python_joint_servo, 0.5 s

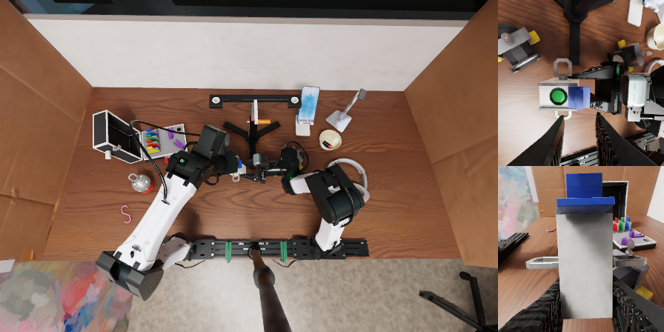R joints 24 113 37 64 -67 -12, 285 47 126, -3 100 -8, 100 3 1, 36. L joints -27 77 75 -60 13 -34, 270 79 234, 32 -39 -86, 2 -91 42, 26. Camera 26 39 902, 33 -2 -94, 0 -100 2
right.servo_j([0.428, 1.975, 0.654, 1.111, -1.175, -0.209])
right.gripper.move(0.036)
left.servo_j([-0.469, 1.336, 1.304, -1.049, 0.233, -0.594])
left.gripper.move(0.026)

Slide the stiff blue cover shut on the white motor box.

right.gripper.move(0.000)
left.servo_j([-0.475, 1.350, 1.269, -1.006, 0.223, -0.604])
left.gripper.move(0.025)
